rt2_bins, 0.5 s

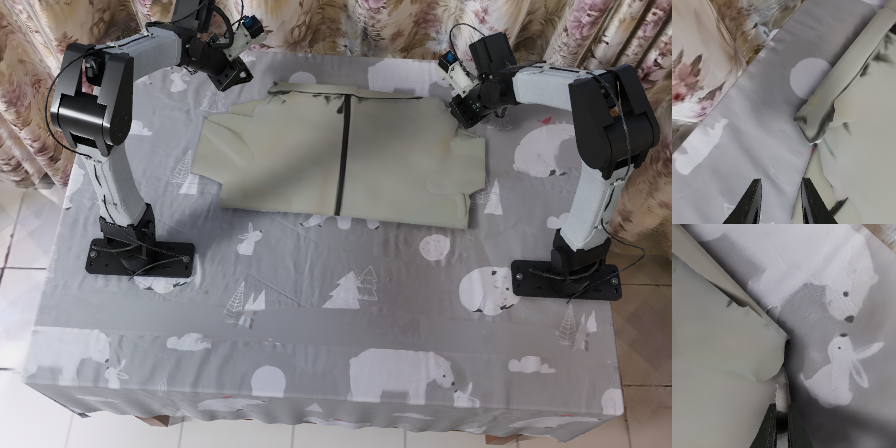R 357 -205 24, 34 31 -89, 68 -73 0, 9. L 392 241 76, 37 -47 -80, -81 -59 -3, 29. Camera -449 10 1144, 43 2 -90, 5 -100 0

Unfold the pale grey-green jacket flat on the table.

0 128 128 128 128 128 128 255 129 128 114 127 128 128 172
